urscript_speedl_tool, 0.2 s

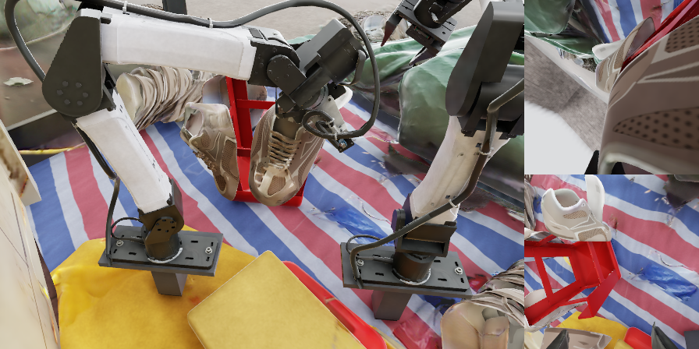R 268 283 693, -21 87 44, 82 40 -41, 60. L 109 347 634, 27 50 82, -80 60 -10, 6. Camera 734, 0 66 75, 100 0 0

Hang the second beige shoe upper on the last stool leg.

speedl(in_tool([0.000, 0.000, 0.000, 0.00, 0.00, 0.00]), a=5) # right
rq_move(87) # right
speedl(in_tool([0.020, -0.007, 0.006, 0.03, 0.00, 0.03]), a=5) # left
rq_move(255) # left
